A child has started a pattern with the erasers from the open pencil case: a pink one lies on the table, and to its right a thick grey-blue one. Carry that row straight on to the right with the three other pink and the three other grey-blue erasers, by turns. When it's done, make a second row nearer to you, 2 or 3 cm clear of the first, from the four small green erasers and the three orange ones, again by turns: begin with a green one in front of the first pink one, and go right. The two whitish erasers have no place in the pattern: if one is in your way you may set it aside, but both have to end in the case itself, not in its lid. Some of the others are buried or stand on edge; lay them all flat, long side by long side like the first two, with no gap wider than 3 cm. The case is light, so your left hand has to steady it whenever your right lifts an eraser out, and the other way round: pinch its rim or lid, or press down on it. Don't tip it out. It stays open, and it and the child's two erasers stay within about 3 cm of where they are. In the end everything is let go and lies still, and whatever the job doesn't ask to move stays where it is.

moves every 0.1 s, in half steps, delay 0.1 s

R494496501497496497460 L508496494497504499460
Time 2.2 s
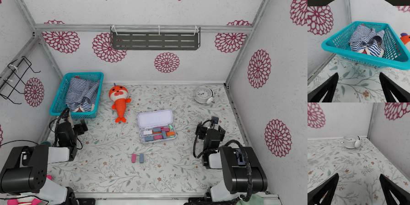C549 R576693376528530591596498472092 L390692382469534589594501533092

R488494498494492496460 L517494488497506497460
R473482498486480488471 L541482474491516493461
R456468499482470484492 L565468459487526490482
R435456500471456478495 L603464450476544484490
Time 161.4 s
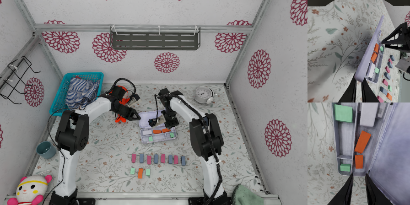C549 R520702379500600501472499596028 L480700390572570502554447435011

R499518498496494500500
R498518496494496501500
R499518494494496501500
R499518494494496501500
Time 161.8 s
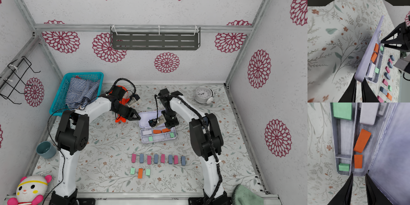C549 R520702380501600502471498596028 L480700390572570502554447435011

R499518494494496501500
R499516494492496501500
R499516494492498501500
R499516494492498501500
R498516496494498502500
R498514496494498502500
R498514494494498502500
R499514494492498501500
R499514494492498501500
R498514494494496501500
R496514495494496502500
R498512494494498502500
R498514496494498502500
R498512494494498502500
R499514494493498503500
R499514494492498501500
R499514494492498501500
R497512493494496502500
R496512495494496502500
R496512495494496502500
R498520494492498501500
R498526494492498501500
R498534494492498501500
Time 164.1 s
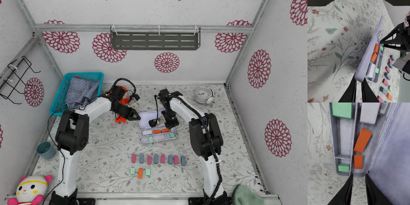C549 R520703380501600501471499596028 L480700390572570502554447435011

R496538495492498501500
R497540493492498501500
R498534494492498501500
R497534493494498501500
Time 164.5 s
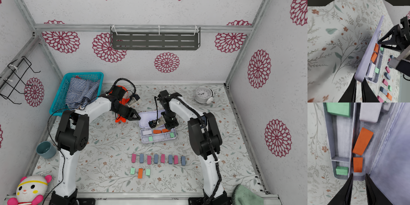C549 R520707380502600501471500596028 L480700390572570502554447435011

R498532494494498502500
R497530493494498502500
R497526493494498502500
R496524495494498502500
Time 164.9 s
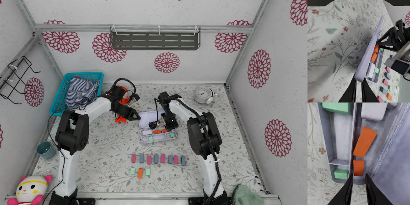C549 R520709380502600501471499596028 L480700390572570502554447435011

R498520494494498501500
R497520493492498501500
R497518493492498501500
R497518493492498501500
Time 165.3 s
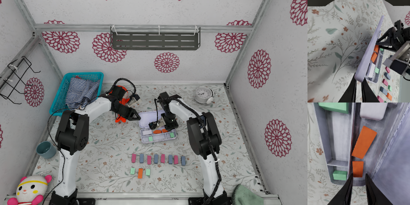C549 R520709380502600501471499596028 L480700390572570502554447435011

R497516493493498503500
R497514493494498502500
R497514493494498502500
R497514493493498503500
R497514493492498501500
